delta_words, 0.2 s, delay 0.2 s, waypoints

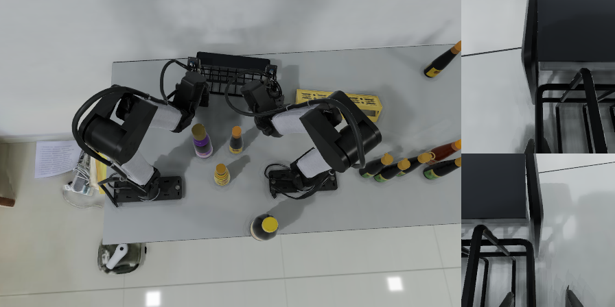R 112 911 471, 12 64 76, 99 -2 -15, 37. L -112 911 498, 9 63 77, 99 0 -12, 3. Camera 939, 0 96 28, 100 0 0

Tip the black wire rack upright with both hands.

R left 6 down 3 away 1 tipnear 1 ccw 1 close 35 L right 0 tipaway 0 close 3
